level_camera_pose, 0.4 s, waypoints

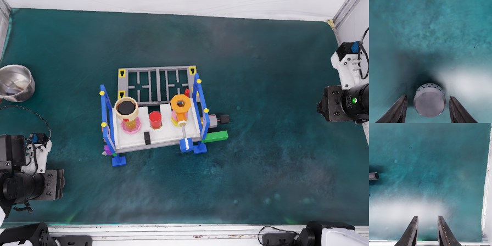R 334 498 291, -1 91 40, 100 0 1, 27. L -305 698 171, 0 95 31, 100 0 2, 52. Camera 724, 4 90 44, 100 -5 0
R583625323499591540600500501027 L424674293500595531600500502052

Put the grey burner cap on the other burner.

L424675294500595531600500500052
